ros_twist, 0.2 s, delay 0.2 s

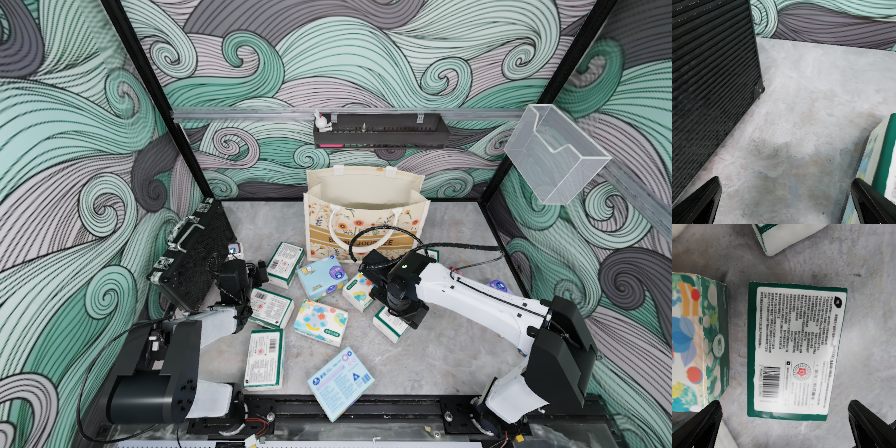R 236 -110 104, 18 -15 -97, -65 -76 0, 93. L 379 344 82, 85 23 -47, 25 -97 -3, 94. Camera -58 59 802, 65 0 -76, 0 -100 0

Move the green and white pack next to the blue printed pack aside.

right_twist: {linear: {x: 0.000, y: -0.003, z: -0.014}, angular: {x: -0.01, y: 0.01, z: 0.02}}
right_gripper: {position: 0.094}
left_twist: {linear: {x: 0.000, y: 0.000, z: 0.000}, angular: {x: 0.00, y: 0.00, z: 0.00}}
left_gripper: {position: 0.094}
